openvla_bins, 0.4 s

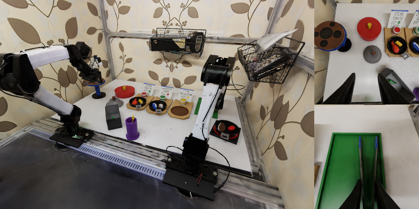R 363 19 947, 23 35 91, 93 19 -31, 28. L -363 -142 874, 21 43 88, 93 18 -31, 52. Camera 533, 0 -85 -52

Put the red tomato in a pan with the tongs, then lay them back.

128 128 128 128 129 128 113 128 128 128 128 128 128 142
